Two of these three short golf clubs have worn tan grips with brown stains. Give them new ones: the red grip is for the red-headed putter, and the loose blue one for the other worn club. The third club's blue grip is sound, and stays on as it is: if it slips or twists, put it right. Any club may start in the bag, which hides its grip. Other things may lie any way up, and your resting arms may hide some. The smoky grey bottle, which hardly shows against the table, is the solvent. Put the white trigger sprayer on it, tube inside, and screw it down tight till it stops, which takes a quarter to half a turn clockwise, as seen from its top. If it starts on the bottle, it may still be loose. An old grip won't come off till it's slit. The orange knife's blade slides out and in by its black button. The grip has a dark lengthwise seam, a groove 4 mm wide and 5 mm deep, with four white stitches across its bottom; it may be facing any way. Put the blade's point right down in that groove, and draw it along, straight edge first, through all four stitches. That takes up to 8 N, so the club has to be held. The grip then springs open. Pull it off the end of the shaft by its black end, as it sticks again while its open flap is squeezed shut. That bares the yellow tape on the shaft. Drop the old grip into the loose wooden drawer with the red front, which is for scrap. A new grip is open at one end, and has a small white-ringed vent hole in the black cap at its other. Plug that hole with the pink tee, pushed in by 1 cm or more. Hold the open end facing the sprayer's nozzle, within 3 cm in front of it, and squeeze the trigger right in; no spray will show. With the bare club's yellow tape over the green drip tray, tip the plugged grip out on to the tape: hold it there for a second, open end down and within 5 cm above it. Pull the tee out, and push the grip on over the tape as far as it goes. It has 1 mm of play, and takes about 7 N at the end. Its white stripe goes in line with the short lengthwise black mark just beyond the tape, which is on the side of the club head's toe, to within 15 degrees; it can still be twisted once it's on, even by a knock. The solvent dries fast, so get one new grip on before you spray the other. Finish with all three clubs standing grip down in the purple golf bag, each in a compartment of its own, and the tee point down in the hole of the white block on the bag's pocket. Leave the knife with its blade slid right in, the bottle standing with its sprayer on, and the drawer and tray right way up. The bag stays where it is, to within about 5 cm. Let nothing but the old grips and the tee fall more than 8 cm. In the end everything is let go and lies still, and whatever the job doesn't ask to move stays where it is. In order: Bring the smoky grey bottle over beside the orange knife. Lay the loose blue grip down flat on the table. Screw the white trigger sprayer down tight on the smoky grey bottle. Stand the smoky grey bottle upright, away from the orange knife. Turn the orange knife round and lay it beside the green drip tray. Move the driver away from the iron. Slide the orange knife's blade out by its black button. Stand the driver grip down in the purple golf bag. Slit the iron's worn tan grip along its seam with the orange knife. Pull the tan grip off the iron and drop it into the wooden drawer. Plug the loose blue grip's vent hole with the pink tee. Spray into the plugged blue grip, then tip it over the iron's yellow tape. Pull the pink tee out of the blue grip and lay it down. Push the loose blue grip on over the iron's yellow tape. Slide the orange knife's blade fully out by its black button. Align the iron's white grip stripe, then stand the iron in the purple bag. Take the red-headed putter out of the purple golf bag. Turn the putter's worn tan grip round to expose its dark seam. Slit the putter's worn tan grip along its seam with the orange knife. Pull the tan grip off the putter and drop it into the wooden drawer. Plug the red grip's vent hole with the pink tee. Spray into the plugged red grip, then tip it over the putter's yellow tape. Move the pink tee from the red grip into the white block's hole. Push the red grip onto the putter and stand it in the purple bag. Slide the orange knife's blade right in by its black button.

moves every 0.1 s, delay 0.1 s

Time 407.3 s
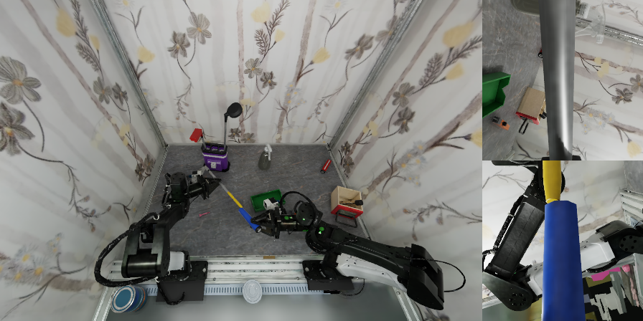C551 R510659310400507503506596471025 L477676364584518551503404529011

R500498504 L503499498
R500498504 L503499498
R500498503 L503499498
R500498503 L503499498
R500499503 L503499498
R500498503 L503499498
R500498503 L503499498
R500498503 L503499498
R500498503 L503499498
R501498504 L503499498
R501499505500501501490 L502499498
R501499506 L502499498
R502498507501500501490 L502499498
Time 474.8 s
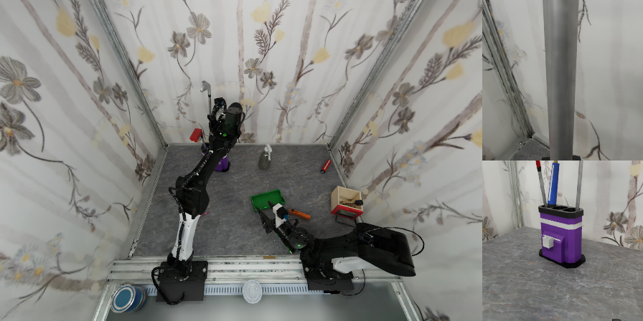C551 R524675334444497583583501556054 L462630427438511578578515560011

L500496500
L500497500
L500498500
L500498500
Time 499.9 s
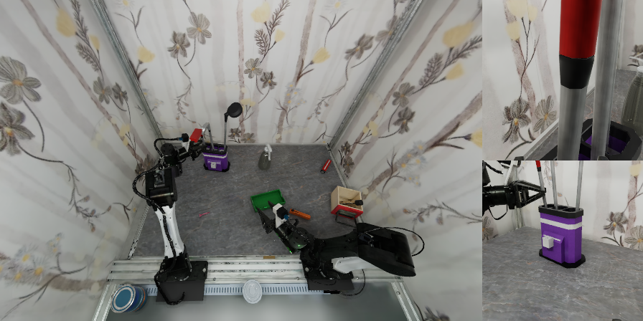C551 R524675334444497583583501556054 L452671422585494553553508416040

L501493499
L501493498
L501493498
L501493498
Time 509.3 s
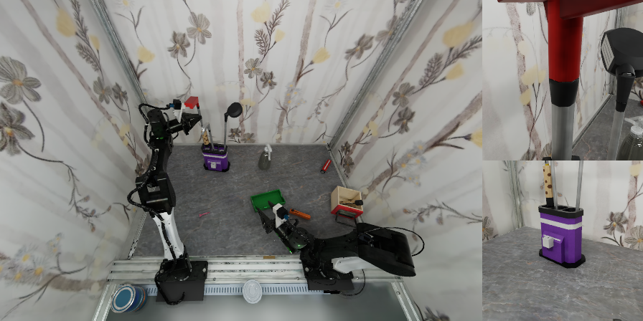C551 R524675334444497583583501556054 L453629424584498553554504416010

L503476488507501502490
L503475488507501502490
L502475488507501502490
L502476488507501502490
L502475488507501502490
L503475488507501502490
L502475488507501502490
L503476488507501502490
L500500500500500500490
hold
hold
hold
hold
L500500500
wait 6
L501494497502500501490
L501488494503501501490
L502488494503501501490
L502488494503501501490
L501488494503501501490
L501488494503501501490
L502486493504501501490
L502484492504501501490
L502482491505501502490
L502480490505501502490
L502478489506501502490
L503476488506501502490
L503476488506501502490
L503476488506501502490
L503476488506501502490
L503476488506501502490
L502478489506501502490
L502484492505501502490
L500494497
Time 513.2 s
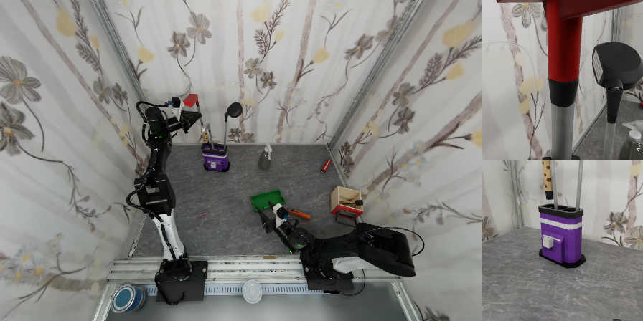C551 R524675334444497583583501556054 L454622421585496552553510415010

L499503501
L498506503
L498507503
L498506503
L498506503
L498506503
L498507504
L498506504
L498506503
L498506503
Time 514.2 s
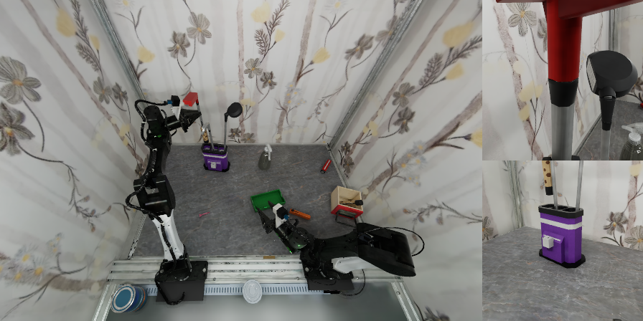C551 R524675334444497583583501556054 L454621421585496552552511415010

L498506503
L498506503
L498507503
L499506503
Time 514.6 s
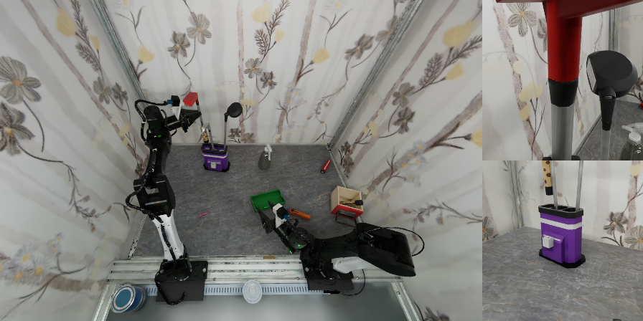C551 R524675334444497583583501556054 L454621421585496552552511415010

L499506503
L499506503
L499506503
L499506503
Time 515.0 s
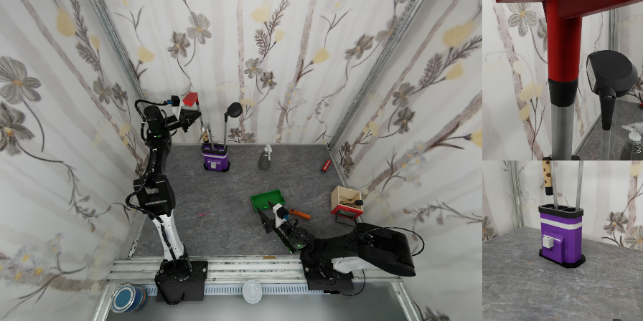C551 R524675334444497583583501556054 L454621421585496552552511415010

L499506503
R504496508496499507500 L499505503
R509493517491498513500 L499505503
R513489522487497519500 L499505503
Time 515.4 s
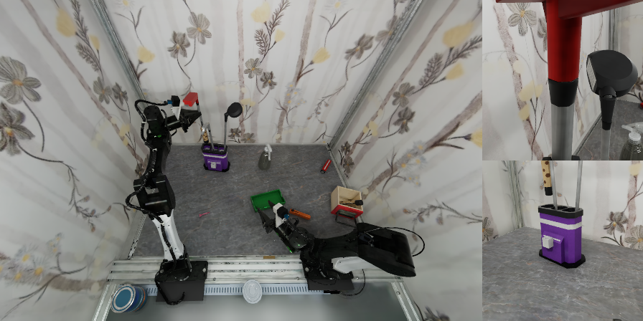C551 R526674337446497584584505554054 L454621421585496552552511415010

R512488520485495521500 L499505503
R508492515485493520500 L495503489497499498490
R506495513484492519500 L491501474495499497490
R502497509486492515500 L491498469495499497490
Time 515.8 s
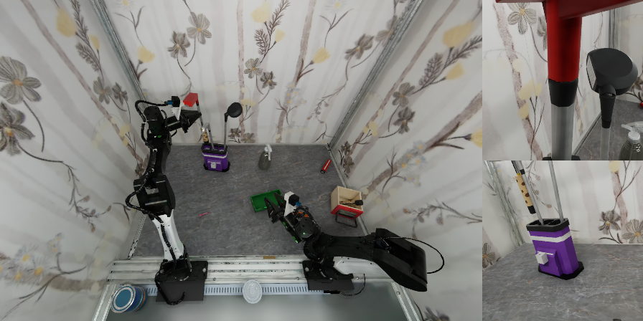C551 R533670345447496585580529552054 L454625419585497552552506415010

R504496508487493516500 L488483459498499497490
R506494508487493516500 L488474453500500498490
R506494507488494515500 L491477457
R508491507487494517500 L492480457498501497490
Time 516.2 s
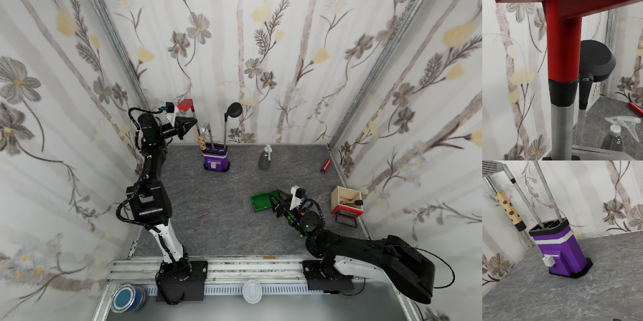C551 R538669349445497584573547549054 L450622408584497554554501416010

R510491507486493518500 L492486456495500496490
R508493505488495514500 L494493466494500496490
R509493503487494516500 L500492468493500494490
R510493503485493517500 L506493470492500493490
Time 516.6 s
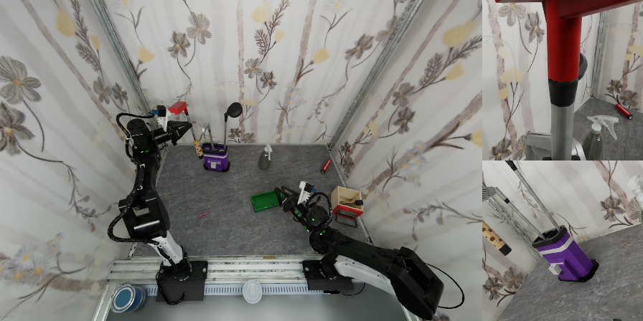C551 R542666351444498583564562545054 L448618397584497554554496416010

R516492504484494520500 L517500472487500490490
R517490502483494521500 L525500477485499488490
R514492498482493521500 L534502485483498487490
R514493497482493521500 L541506492481498486490
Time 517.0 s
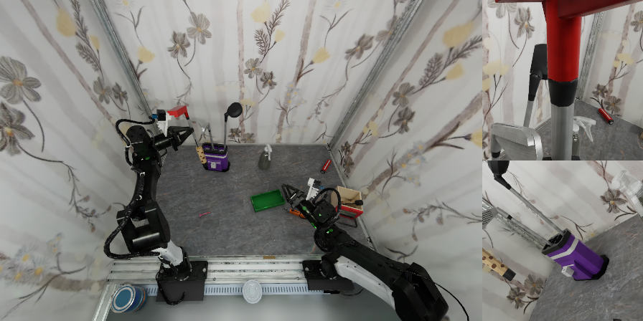C551 R551664353444498583550579535054 L455619389584496554552481417010

R508495496486493516500 L530507498484497488490
R507496495486493516500 L527512500482495488490
R509495494485493517500 L528514499480494487490
R509492495488495515500 L523511498483494489490
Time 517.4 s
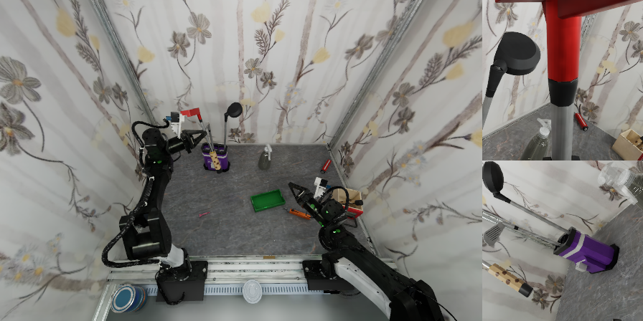C551 R556663353442500582535591524054 L466623388584497555549462422010

R509490493488495516500 L528511494483495489490
R508492491487494516500 L528512493482494488490
R508493492488495514500 L523512494484494490490
R508493491488495515500 L525513491483495490490
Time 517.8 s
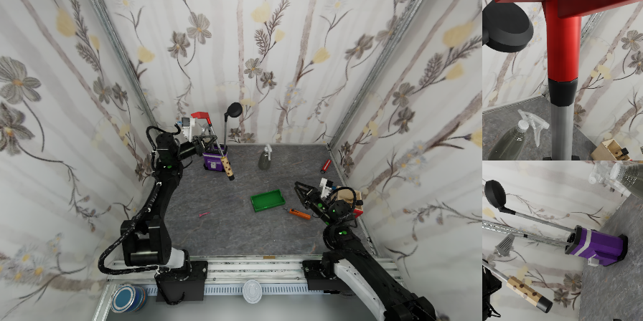C551 R562662352442500581520597515054 L478627384583498556546445430010

R508493489486495516500 L525514490482494489490
R508494491488496514500 L520514490484494490490
R508492489487495516500 L525516490482495490490
R508493487486495517500 L525517492481494489490
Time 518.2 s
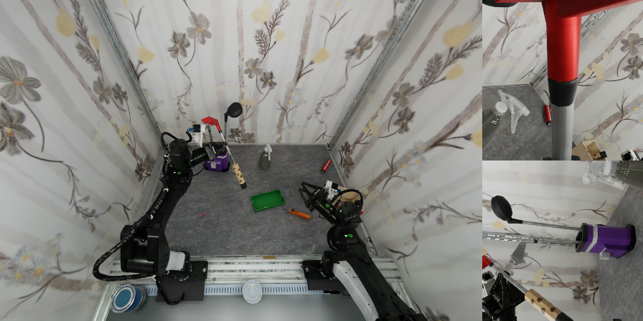C551 R566660349441500581506600505054 L487632381582502558543432441010

R505494489488496514500 L518514495484494491490
R501495489490495512500 L522516499483495490490
R499495490492495510500 L524516505481494488490
R499495493494496507500 L517512506486495490490
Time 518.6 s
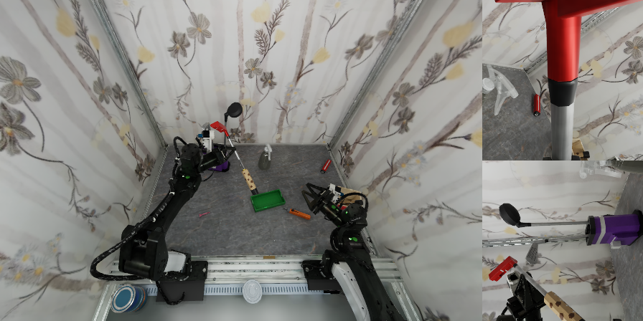C551 R568660347440501580493600494054 L495636379580505560539420455010

R500494494496497506500 L522518513484496490490
R500494494496497505500 L523521521484496489490
R501493495497498504500 L523518523485495489490
R501492495498498504500 L529512521487496488490
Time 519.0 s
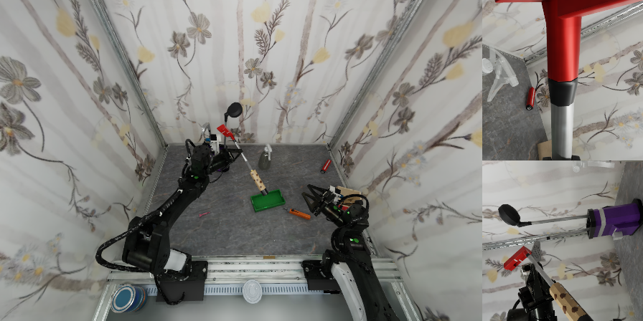C551 R569660346439501579488599489054 L504647382579513560534410474010

R500492495498498504500 L531501520489496487490
R500493496499499503500 L530496520491496486490
R500493496 L532500520491496486490
R500493497500499502500 L532506519490496486490
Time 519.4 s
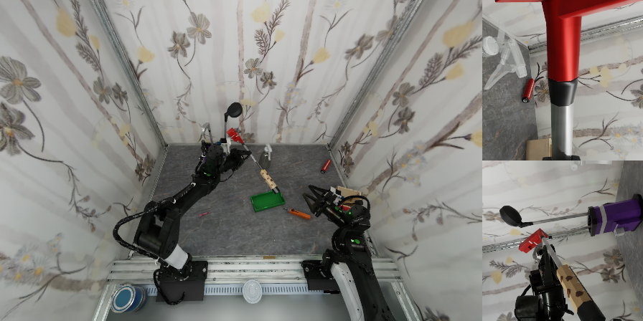C551 R569660345438501579486598487054 L514652387579515560528405488010

R500493497 L533507517490496486490
R500493498 L524500513493496488490
R500493498500499501500 L520496511495496489490
R500493498 L517492510497496489490
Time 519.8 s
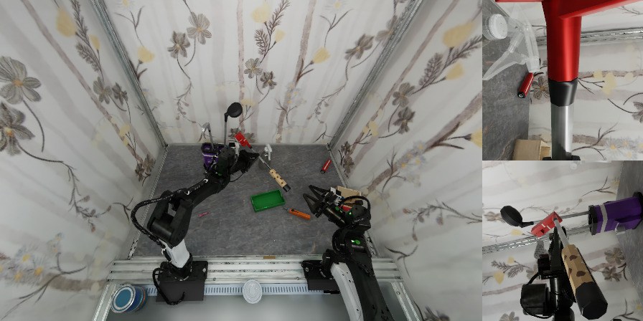C551 R569660344438501578484598486054 L522659390578519559522402502010

R500493498 L518492510498497490490
R499493498 L517496508498498491490
R500492498 L514496507499498492490
R499492498 L510493506500498493490
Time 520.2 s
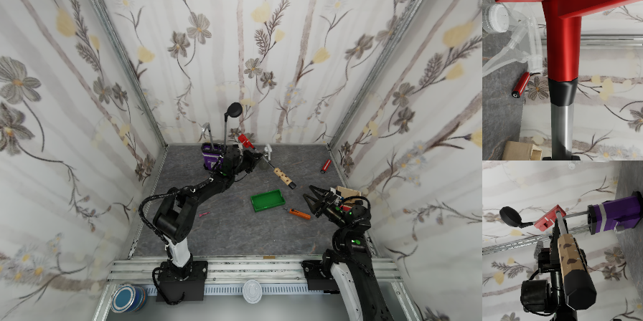C551 R569660344438502578484598485054 L527662391578519560518402508010

R499492498 L510490506501498493490
R500492498 L510489506502498493490
R499492498 L511491505501499493490
R499492499 L511493505501499493490
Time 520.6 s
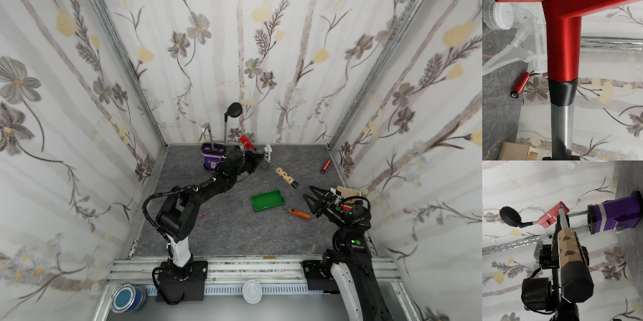C551 R570660344438502578484598485054 L529663392577519561516402510010

R499492499 L511493505501499493490
R500492499 L508490505502499494490
R500492499 L506488504503499494490
R499492499 L505486504503499494490
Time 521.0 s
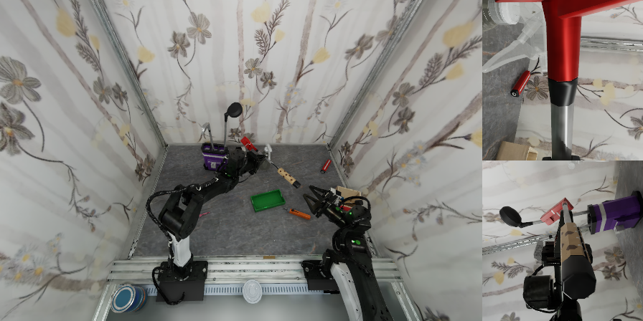C551 R569660344438502578484598485054 L530665392577519561515402513010

R499492499 L505486504503500494490
R500492499 L505487504503500495490
R500492499 L505487504504500495490
R499492499 L504489503504500495490
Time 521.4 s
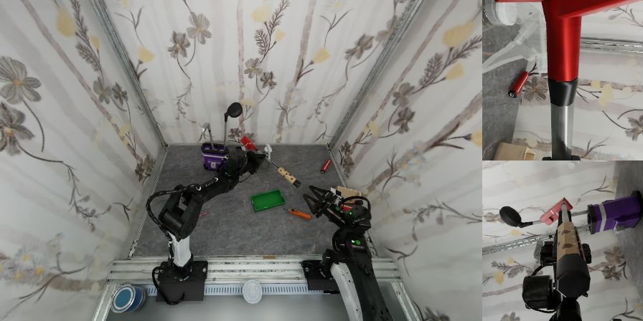C551 R569660344438502578484598485054 L530664392577519561514402513010

R499492499 L504490503503500495490
R500492499 L504490503503500495490
R500492499 L504491503503500496490
R499492499 L504491503503500496490
R499492499 L504491503503500496490
R500492499 L504491503503500496490
R500492499 L504491503503500496490
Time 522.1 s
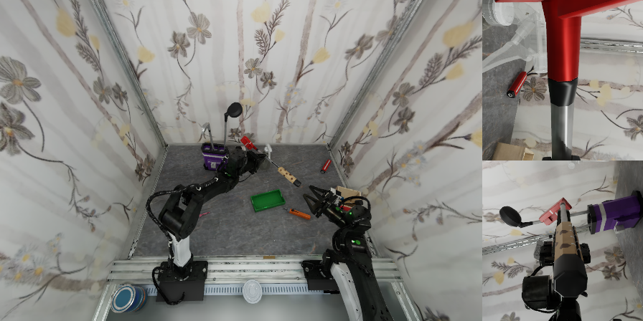C551 R569660344438502578484598485054 L530663392577518561513402512010

R499492499 L504491502503500496490
R499492499 L503492501502500497490
R500492499 L502493500
R500492499 L501495501
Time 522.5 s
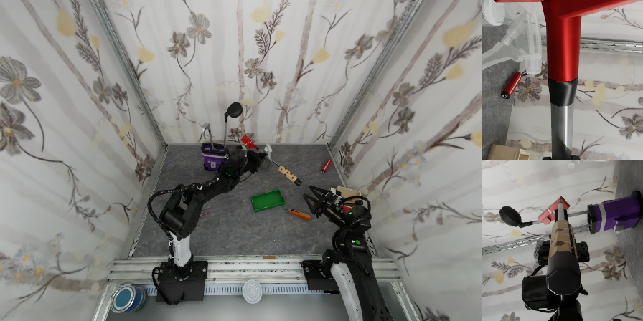C551 R569660344438502578484598485054 L531662393578515561511401511010

R499492499 L501496501
R500492499 L501497500
R500492499
R500492499
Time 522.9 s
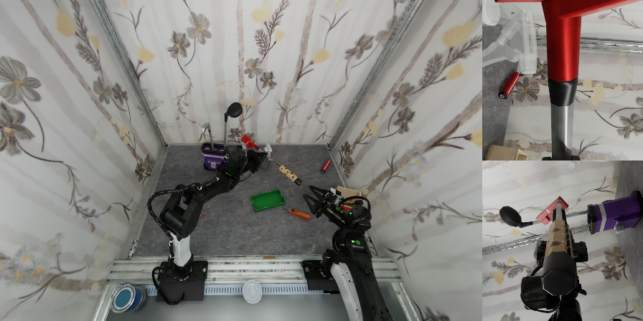C551 R569660344438502578484598485054 L531661393578515561511401510010

R499492499
R499492499
R499494499
R500495499
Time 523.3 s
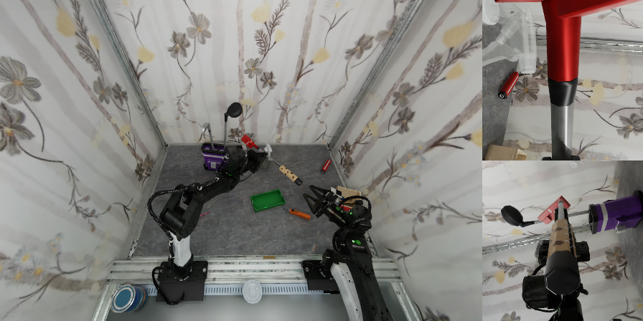C551 R569659344438501578484598486054 L532661393578515561510401510010

R499496499
R499496499
R500496499
R500496499
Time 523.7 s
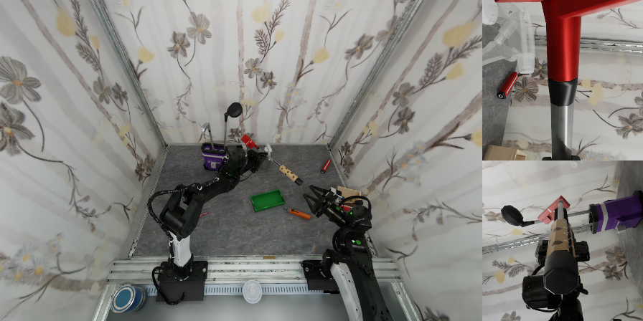C551 R569659344438501578484598486054 L532661393578514561510401510010

R499496499
R499496499
R500496499
R500496499
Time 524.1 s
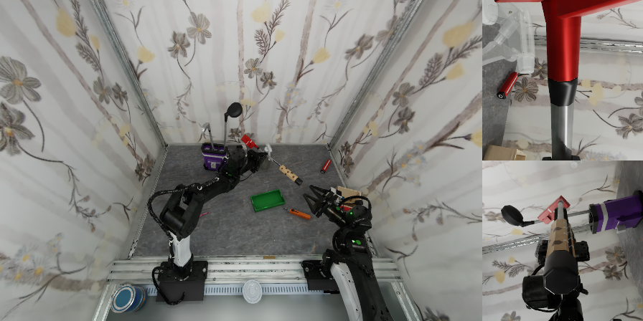C551 R570659344438501578484598486054 L532661393578514561510401510010

R499496499
R499496499
R495497509500499501500
R492499518
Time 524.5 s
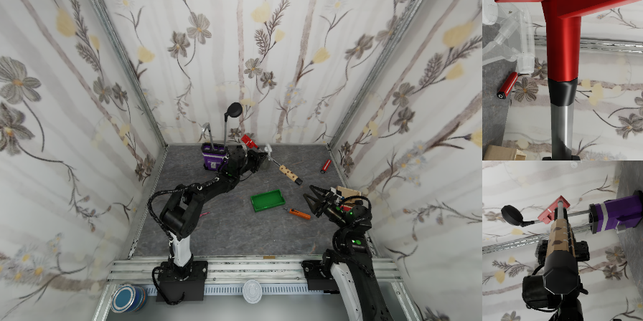C551 R569659344438502578484598485054 L532661393578514561510401510010

R491499523500498500500
R495494520
R497486516507502499500
R495483513508502499500
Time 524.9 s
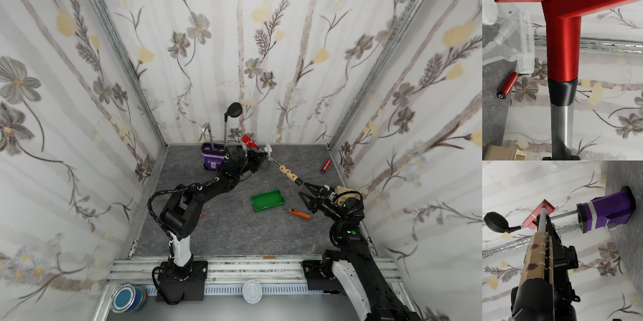C551 R567664351435507576484596477054 L532661393578514561510401510010

R494484511507502499500
R497486510506502500500
R498488509505502500500
R497491509505502500500
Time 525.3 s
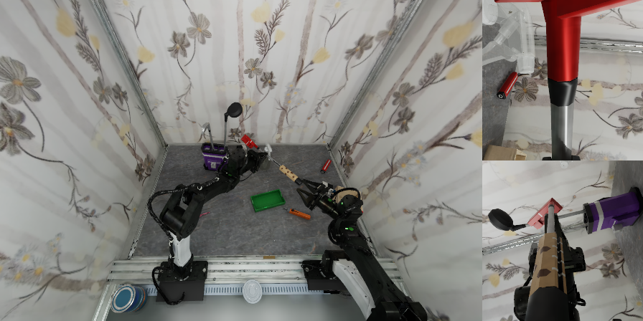C551 R565662353435505576484597481054 L532661393578514561510401510010

R495490509505502500500
R495489510505502500500
R498489508504502500500
R499489506504502500500
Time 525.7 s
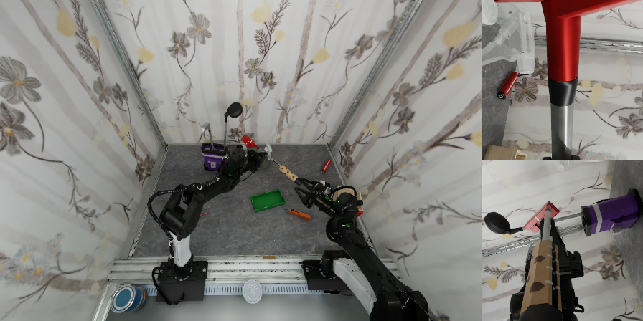C551 R563663355435505576484597480054 L532661393578514562510401510010

R500490504504502500500
R500491503504501500500
R500492502503501500500
R500492502503501500500
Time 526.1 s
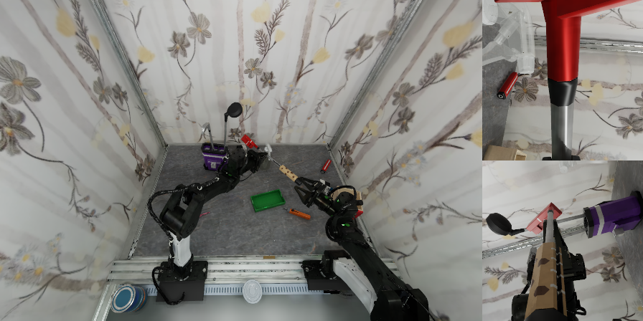C551 R563662356436505576484597481054 L532661393578514562510401510010

R501492502503501500500
R501492502503501500500
R500492502503501500500
R500492502503501500500
R500492502503501500500
R500492502503501500500
R500492502503501500500
R500493502
R500495501
R500498501
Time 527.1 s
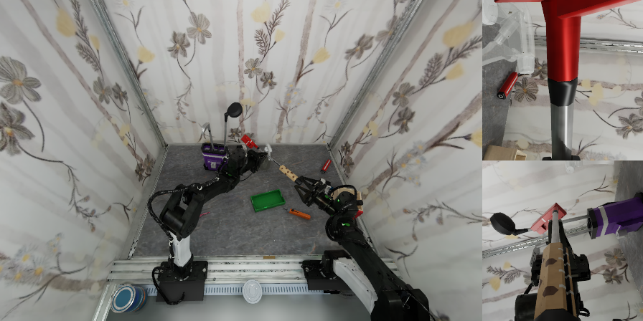C551 R563660356436503577484597483054 L532661393578514562510401510010

hold
R500499500501500500460
R500500500500500500460
R500500500500500500465
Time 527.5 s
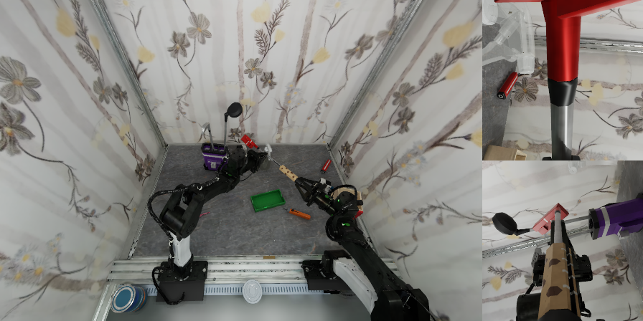C551 R563660356437503577484597484027 L532661393578514562510401510010

R500500500500499500474
R500500500500499500474
R500500500500500500474
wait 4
R500501500510499488490
R500500500520499475490
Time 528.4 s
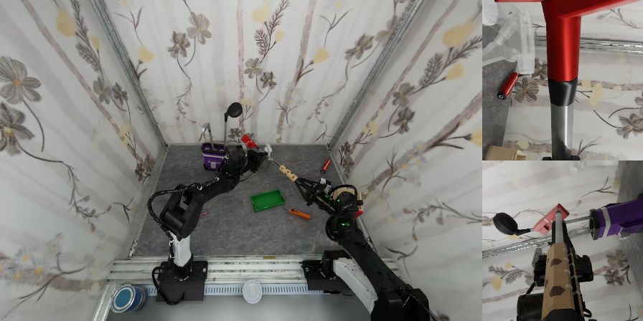C551 R563660356437503577485598485027 L532661393577514562510401510010

R500500500529499465490
R500501500534499459490
R500501500536499456490
R500502499537499455490
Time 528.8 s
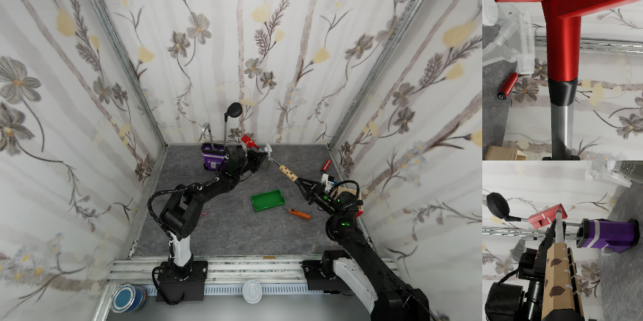C551 R563659356437502577519597513027 L532661393577514562511401510010

R499502499537499454490
R499502499537499453490
R499502499538499453490
R500503499537499453490
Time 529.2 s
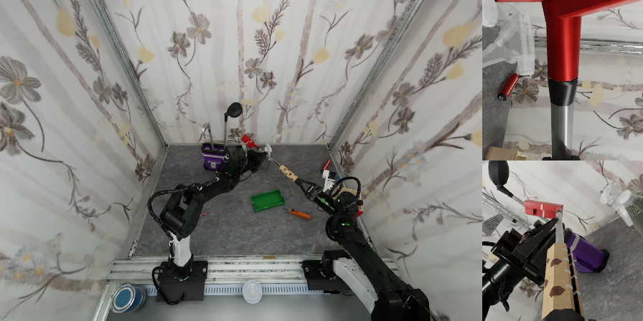C551 R563658356437502577556571544027 L531661393577514562511401510010

R500503499537499453490
R500504499537499453490
R500504499537499454490
R500504499537500454490
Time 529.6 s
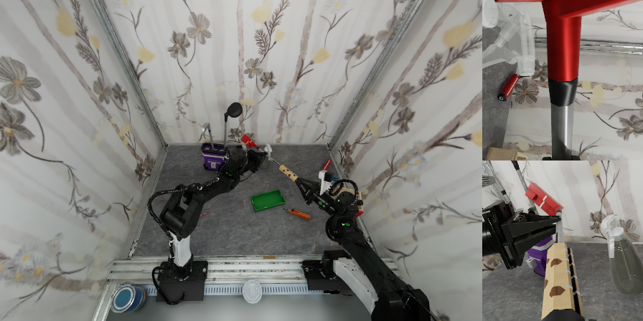C551 R562658356437502577576522562027 L531661393577514562511401510010

R500505499536500454490
R500505499536500454490
R500506499536500454490
R501506499536500454490
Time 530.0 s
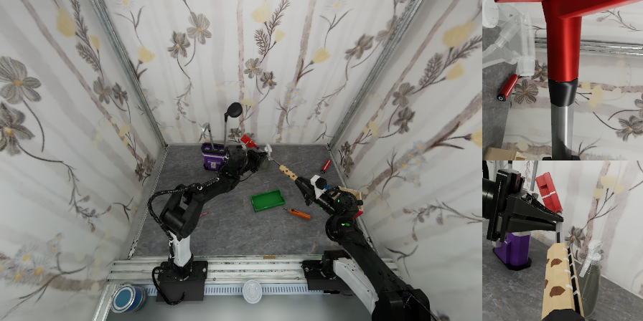C551 R561658355436501577573467560027 L531661393577514562510401510010

R501506499536500454490
R501507500536500454490
R502507500526501466490
R502507500516501479490
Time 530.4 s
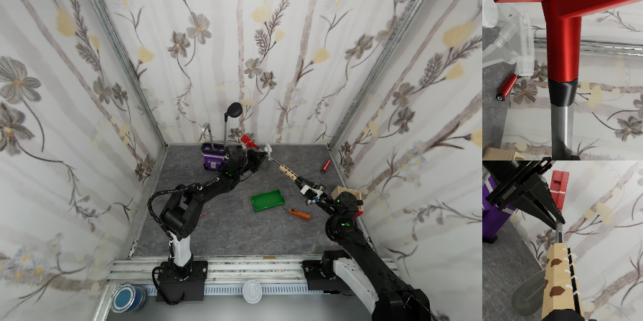C551 R561658355436501577548423541027 L531661393577514563509401511010

R502507500507501489490
R502507500503501494490
R502507500501501497490
R502507500
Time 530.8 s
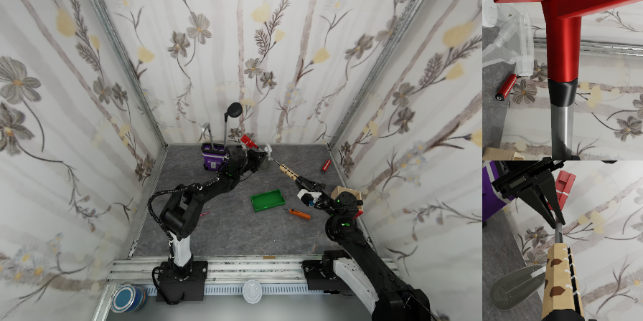C551 R561658355436501577542416536027 L531661393577514563509401511010

R502507500
R502507500
R502507500
R501507500
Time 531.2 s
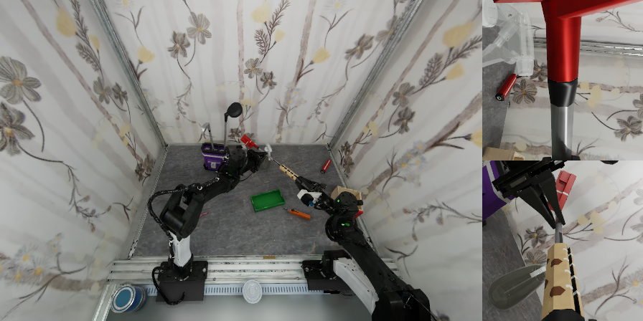C551 R561658355436501577541416535027 L531661393577514562510401510010

R500507500
R500506500
R501506500
R502505501
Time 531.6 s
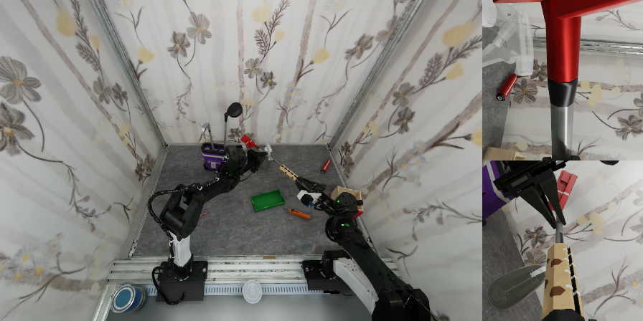C551 R561659355436500577541416535027 L531661393577514562510401510010

R502506501
R501505501
R501505500
R501506500
R501505500
R500505500
R501505500
R501505501
R501505501498501500528
R501505500498501500528
R501505501498501500524
R501505500 L497499505501497499490
R500505500 L496499506501496499490
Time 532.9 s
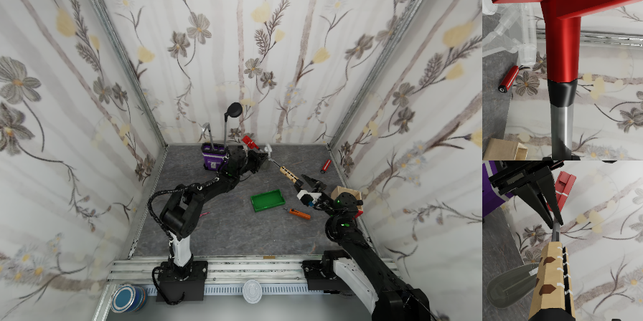C551 R561659355437500577541415534053 L532661392580515559511401510010

R500505499 L496498506501496499490
R500505499 L496499506501496499490
R500506499 L496499506501496499490
R510507489496500499500 L496498506501496499490
R521509478495500499500 L496498505501496499490
R524511473494500499500 L496499505501496499490
R517529483485498499500 L496499505501496500490
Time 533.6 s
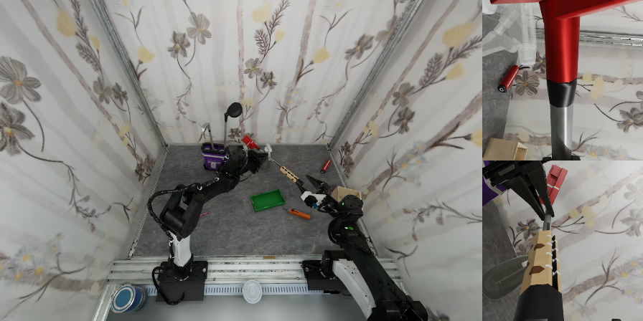C551 R568657351441499581542414529054 L533661392580515559510401511010

R510543495477496499500 L496499505501496500490
R508558505469497499500 L496499506501496500490
R509556506468498499500 L496499506501496500490
R504537502478497499500 L496499506501496500490
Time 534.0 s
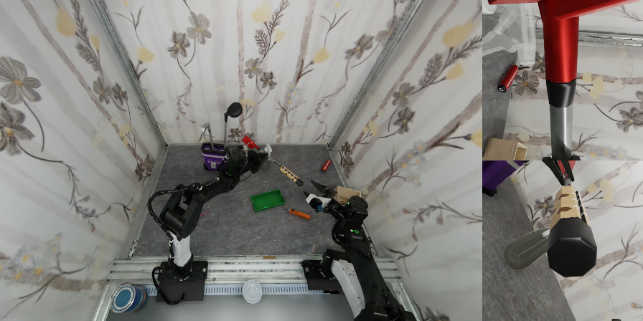C551 R573669352443518580541421547054 L533661392580515559510401510010

R504535499478497500500 L496499505501496500490
R505538497477497501500 L496499505501496500490
R507542495473497502500 L496499505501496500490
R507544491472496502500 L496499506501496499490
